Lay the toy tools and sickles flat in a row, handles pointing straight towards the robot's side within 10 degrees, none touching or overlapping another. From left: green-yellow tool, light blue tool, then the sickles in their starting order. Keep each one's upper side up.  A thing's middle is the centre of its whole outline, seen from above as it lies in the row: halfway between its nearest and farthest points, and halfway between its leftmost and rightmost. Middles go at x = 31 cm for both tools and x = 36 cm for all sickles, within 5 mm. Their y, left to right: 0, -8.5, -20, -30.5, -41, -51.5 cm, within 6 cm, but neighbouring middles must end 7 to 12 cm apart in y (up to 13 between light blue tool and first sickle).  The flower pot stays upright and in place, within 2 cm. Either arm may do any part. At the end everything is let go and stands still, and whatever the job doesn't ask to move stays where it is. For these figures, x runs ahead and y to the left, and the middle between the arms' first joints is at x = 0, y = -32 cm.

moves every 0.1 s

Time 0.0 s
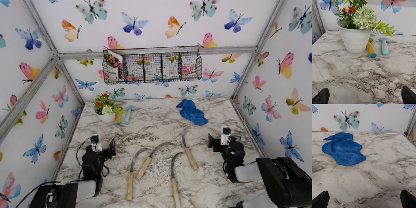C547 R580686362501529596600498500093 L422680351494525597600495508093

L504500509501501500460
L508501517502501501460
L514504529502503501471
L519501537504504502492
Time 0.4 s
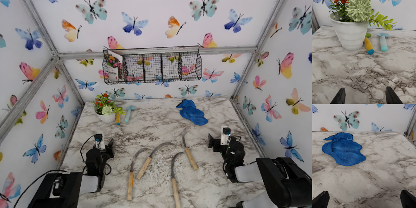C547 R580686362501529596600498500093 L425685356496529596600495505049

L513495530505502501495
L514496530505502502500
L515499531504502502500
L517503535503503502500
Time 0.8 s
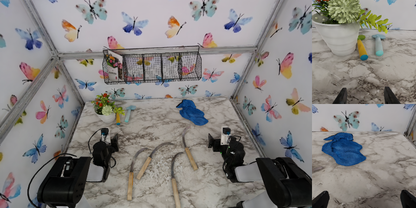C547 R580686362501529596600498500093 L430688366500529596600496502047

L519506537502504502500
L519506537502504502500
L516504530502503502500
L515505526501503502500
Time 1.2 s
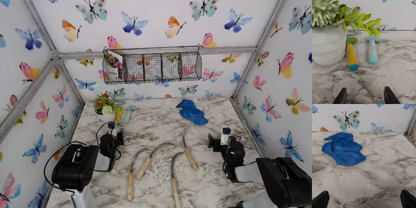C547 R580686362501529596600498500093 L435691377504528596600497497047

L512506522500503503500
L512507522500503503500
L509507515
L508507511
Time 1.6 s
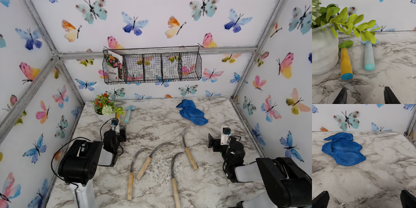C547 R580686362501529596600498500093 L438692383505528596600498495047

L508506510
L508505512
L508505511500502501500
L505504509
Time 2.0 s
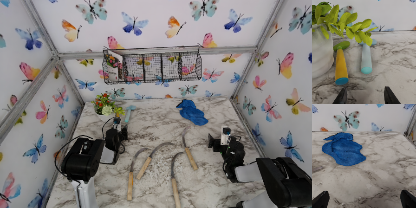C547 R580686362501529596600498500093 L439693386506528596600498494047

L505504508
L506503509
L506504510
L506504508
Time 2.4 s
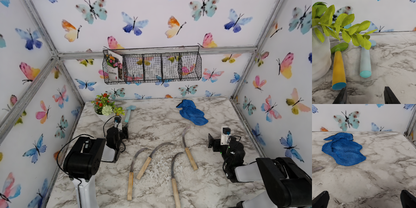C547 R580686362501529596600498500093 L440693388507528596600498493047

L504504504
L503503502
L503502502
L503502502
L503502502
L502502502
L502502502
L502502502
L502501502
L502502502
L502501502
L502501502
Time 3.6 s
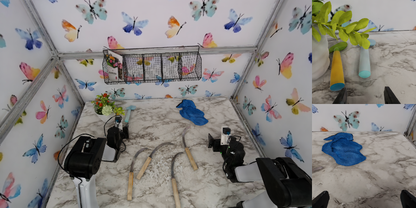C547 R580686362501529596600498500093 L441694389507529596600498493047

L502500502
L502501502
L502501502
L502501502
L502501502
L501501501
L501501501
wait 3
L501505509500501501500
L502509517
L503514523
L502515522
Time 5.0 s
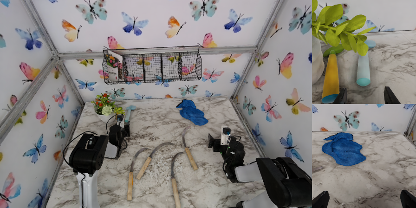C547 R580686362501529596600498500093 L442697395507528596600499493047

L501514518
L501511515
L500509512
L500507510
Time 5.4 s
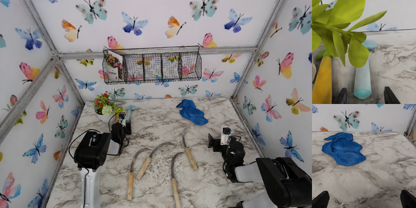C547 R580686362501529596600498500093 L443700400507528596600500492047

L500507508
L500506506
L500506505
L501506506
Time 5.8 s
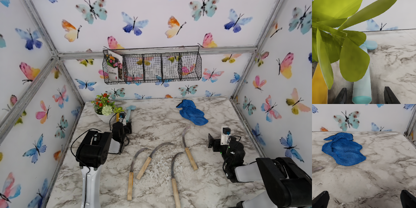C547 R580686362501529596600498500093 L443702402507528596600500492047

L502506506
L501505504
L500504502
L500503500
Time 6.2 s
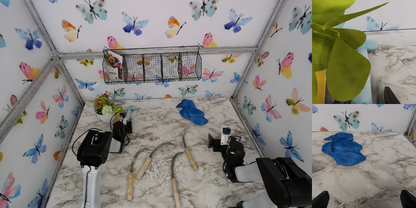C547 R580686362501529596600498500093 L443702404507528596600500492046

L500503500
L500503500
L500503500
L500502500
L500502500
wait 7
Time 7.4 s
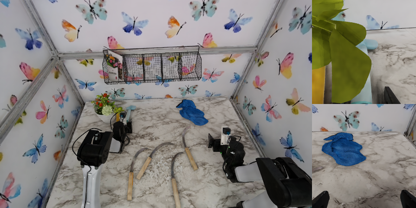C547 R580686362501529596600498500093 L443703404507529595600500492046

hold
hold
L498498490500500500520
L497496480500500501520
L500495468494500503512
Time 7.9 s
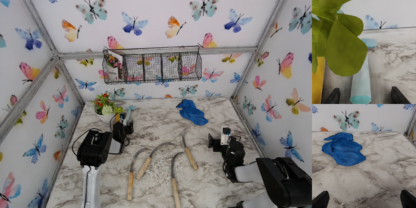C547 R580686362501529596600498500093 L443703401508529595600500492065

L504494461487501505500
L517490479482503509500
L528483500481504512500
L524483510486503510500
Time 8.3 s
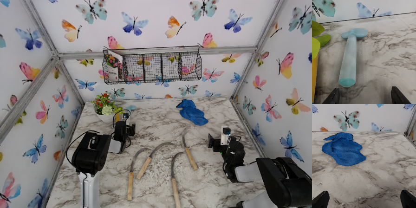C547 R580686362501529596600498500093 L450701397509543590599505487066

L522484512486503510500
L518487510485502511500
L519483512487502511500
L524480515488503511500
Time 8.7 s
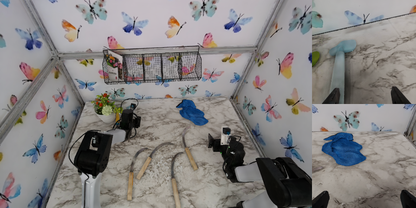C547 R580686362501529596600498500093 L458693405509552585598511483066

L526488512486503511500
L523496511485503511500
L515502514486503511500
L508503518487503510500
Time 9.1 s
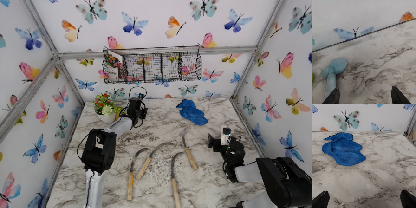C547 R580686362501529596600498500093 L467685414509558581596517477066

L505499523490503509500
L501501514492502507500
L487505512495501504500
L474510514497500502500
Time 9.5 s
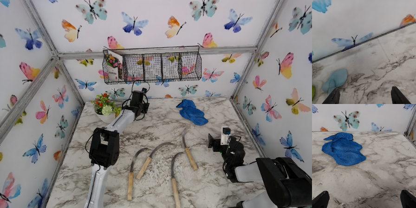C547 R580686362501529596600498500093 L468683421508561579594520474066

L469509519500500500500
L466513523
L471513521
L481511519501500500500
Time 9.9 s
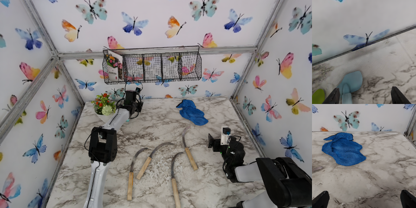C547 R580686362501529596600498500093 L458688428506561579595521476066

L491507512
L496507509
L497507509
L495508510
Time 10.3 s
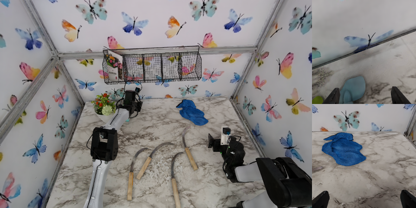C547 R580686362501529596600498500093 L457690431507561579595521476066

L494509508
L492509506
L493507506
L494505507500499500500
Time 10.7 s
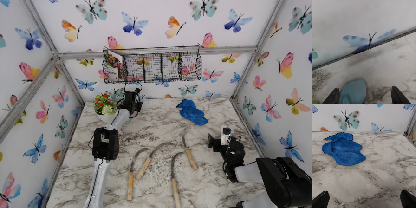C547 R580686362501529596600498500093 L457693433507561579595521476066

L495505508
L495505506
L494504504
L494503501
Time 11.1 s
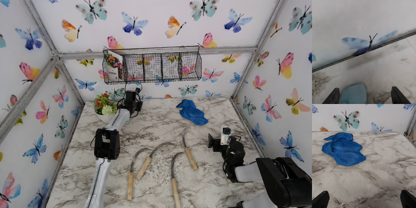C547 R580686362501529596600498500093 L457694435507561579595521476066

L494501501
L494501501
L494500501
L494501501
L494501501
L494501501
L494501501
L494501501
L494501501
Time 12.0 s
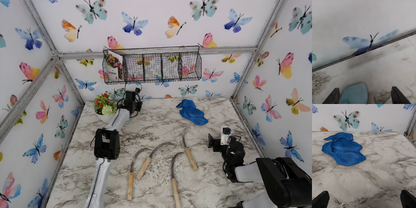C547 R580686362501529596600498500093 L456694435506561579595521476066

L496501501
hold
hold
L502500499
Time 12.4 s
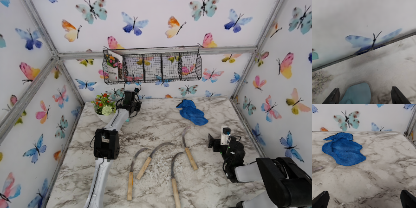C547 R580686362501529596600498500093 L455695435506561579595521477066

L502499500
L502499500
L502498500
L502499500
L502499500
L502499500
L502500499
L502500499
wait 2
L506493496506499497478
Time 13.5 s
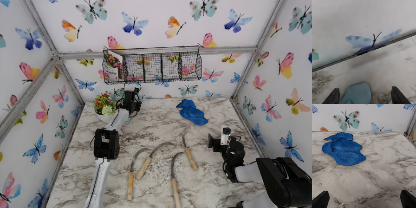C547 R580686362501529596600498500093 L455695435506561579595521477061

L510485492512497494478
L515479479515496492487
L520453477522495489500
L520447484520496490500
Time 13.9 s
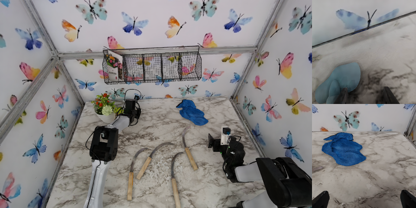C547 R580686362501529596600498500093 L456703425506560580596518479045

L518446484522497489500
L513448481522496488500
L508454470521496488500
L503452470522496487500
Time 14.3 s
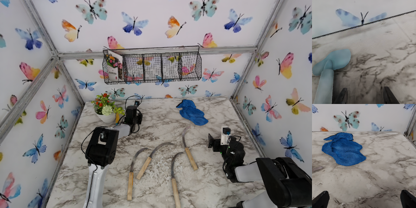C547 R580686362501529596600498500093 L459702415508551585598514483045

L500451470523497486500
L495452469523497486500
L497452481521497488500
L495456482519498489500
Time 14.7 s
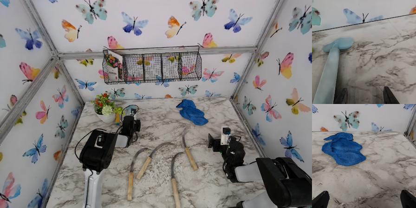C547 R580686362501529596600498500093 L457700403510541591599508486045

L491461479518498489500
L486469469516498490500
L491469477515499491500
L481471489513498493500
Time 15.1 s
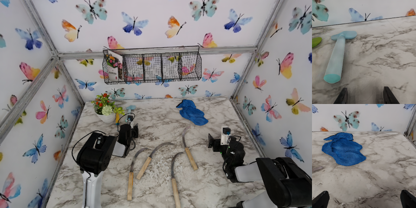C547 R580686362501529596600498500093 L454702394510535593599504487045

L471473498511498494500
L466478498509498495500
L472486506506498496500
L485489514505499497500
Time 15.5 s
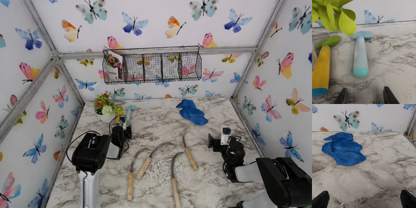C547 R580686362501529596600498500093 L443701393507532594600501492045

L495492518505500498500
L499495514504501498500
L500502510
L500502510
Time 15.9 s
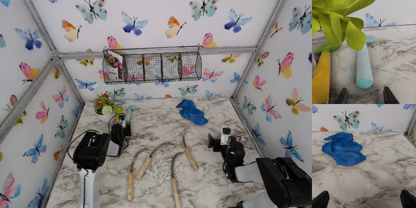C547 R580686362501529596600498500093 L443702398508530595600501491045

L501500513
L501499512502499499500
L500499509
L500499508
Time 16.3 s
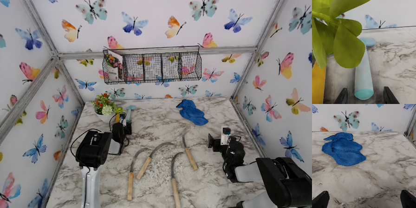C547 R580686362501529596600498500093 L443702401509529595600500491045

L501501507
L502502508
L502502505
L501501503
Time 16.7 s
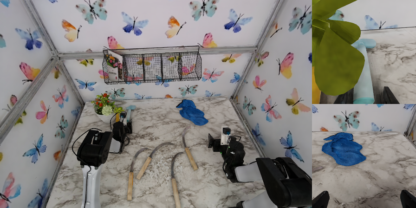C547 R580686362501529596600498500093 L444703403509529595600500491045

hold
hold
hold
L501499501501500499495
L501499501501500499495
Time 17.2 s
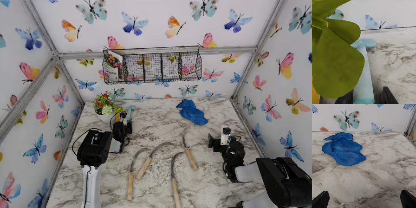C547 R580686362501529596600498500093 L444703403509529595600500491042

L501499500501500499494
L501499500501500499494
L501499500501500499494
L501499500501500499494
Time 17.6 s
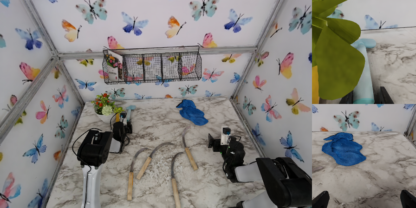C547 R580686362501529596600498500093 L444703403509529595600500491034

L501499500501500499494
L501499500501500499494
L500499500501500500494
L500499500500500500494
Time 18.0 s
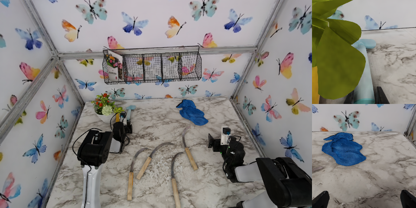C547 R580686362501529596600498500093 L444703404509528596600500491026

L500499500500500500494
L501500500500500500495
L501500500500500500495
L500500500500500500507
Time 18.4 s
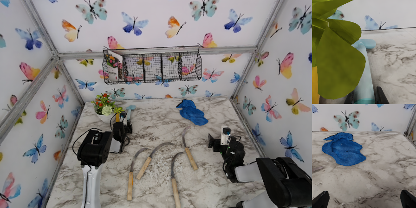C547 R580686362501529596600498500093 L444703404509528596600500491026

L500500500
hold
hold
L501498491500500500508
L501496483
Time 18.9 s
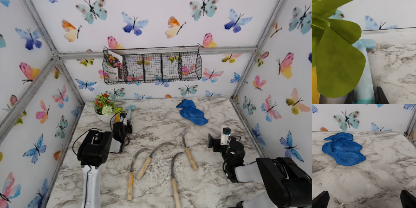C547 R580686362501529596600498500093 L444703403509527596600500491026

L500498468497499500500
L498501457492498501500
L500502465492498501500
L501501464489498501500
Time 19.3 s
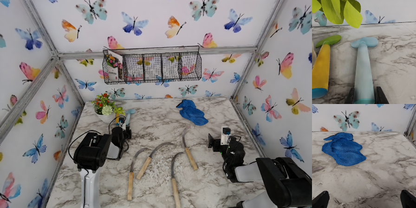C547 R580686362501529596600498500093 L443703393507531595600500492025

L500502461485498502500
L499502455482499502500
L499501452481499503500
L499500451480498503500
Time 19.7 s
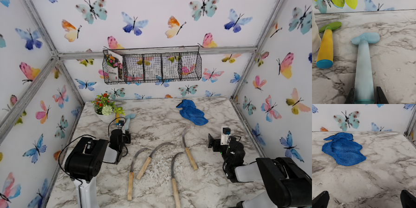C547 R580686362501529596600498500093 L444702381506544589600500493025

L498500452481498503500
L498499451481498502500
L496500448482497502500
L495501451483497502500
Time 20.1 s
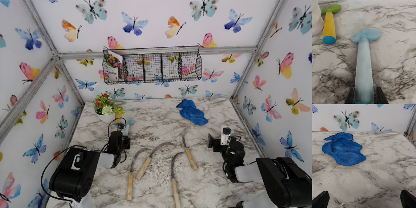C547 R580686362501529596600498500093 L444700369505557582600499494025

L494503449483498502500
L493506447482498503500
L493508450483498503500
L493510448483498503500
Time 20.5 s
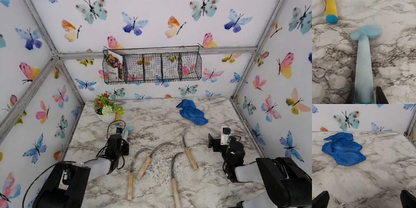C547 R580686362501529596600498500093 L444699357504567574600499495025

L491513445482497503500
L491513447483497503500
L490511446483497503500
L490509446484497502500
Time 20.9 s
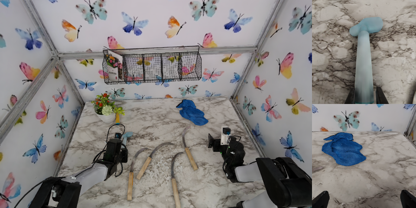C547 R580686362501529596600498500093 L443700345503575566600499497025

L491509454486498502500
L492509457491498502500
L494508461494498502500
L495507465496498502500
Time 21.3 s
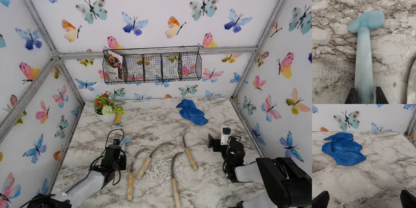C547 R580686362501529596600498500093 L443700335503579561600498498025

L494505471499498502500
L494505476501498502500
L494505478502498502500
L495503483502499501500
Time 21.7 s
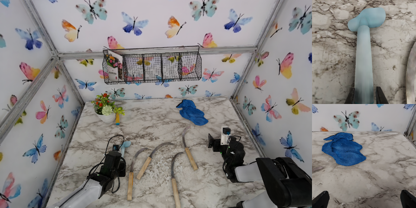C547 R580686362501529596600498500093 L443702328502579561600499498025

L496502486
L497502488502500501500
L498502487
L498502487503500501500
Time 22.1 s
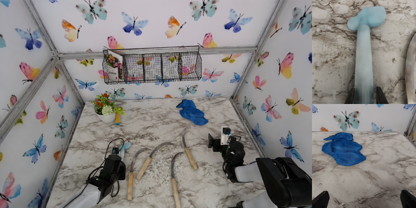C547 R580686362501529596600498500093 L443702325502578562600499497025

L497502490
L497501493
L497500496
L497500496
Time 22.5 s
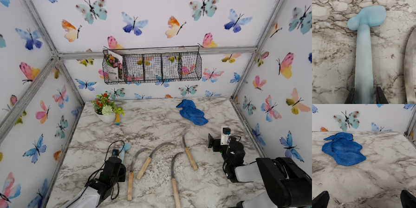C547 R580686362501529596600498500093 L443703324503577563600499497025

L496500497
L496500496
L496500496
L496500497
L496500497
L496500496
L496500497
L496500496
L496500496
L496500496
L496500497
L496500497
L497500497
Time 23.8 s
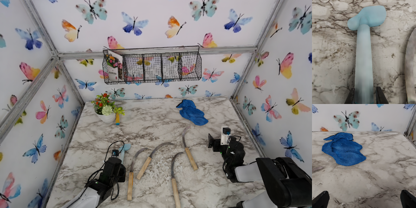C547 R580686362501529596600498500093 L443703324502577563600499497025

L497500498
L497500498
L497499498
L497500497
L498499498
L497500498
L498500498
L498500498
L498500498
L497499497500497500500
L496500497500494500500
L497499497500494500500
